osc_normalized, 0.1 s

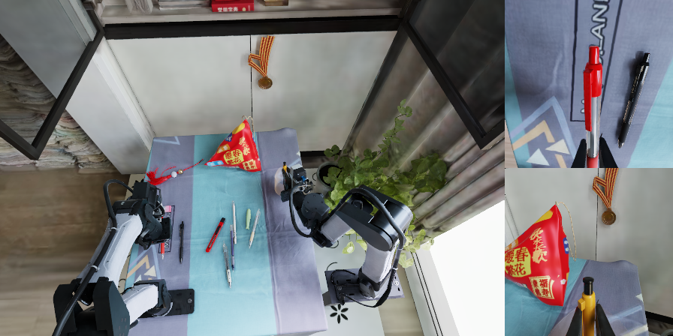R 358 -104 123, 96 27 -3, 27 -96 -1, 10. L 182 312 65, 3 -1 -100, 9 -100 1, 9. Camera -95 32 933, 51 -3 -86, -8 -100 -1

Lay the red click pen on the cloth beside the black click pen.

[0.000, 0.000, 0.000, 0.000, 0.000, 0.000, 1.00, -0.013, 0.016, -0.061, 0.004, 0.024, 0.000, 1.00]
